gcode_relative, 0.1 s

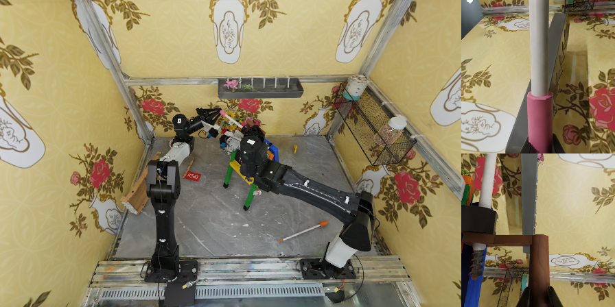R 375 -26 419, 98 -20 -2, 3 3 100, 15. L 568 115 356, 43 -87 24, 13 -20 -97, 16. Camera -140 64 889, 65 0 -76, -1 -100 -1

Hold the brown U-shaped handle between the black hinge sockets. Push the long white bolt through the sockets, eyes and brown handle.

T1 G91 G1 X0.0 Y0.0 Z0.0 A0.0 B0.0 C0.0 S0.0
T2 G91 G1 X-0.9 Y0.2 Z-0.6 A-0.8 B-0.4 C0.3 S0.0
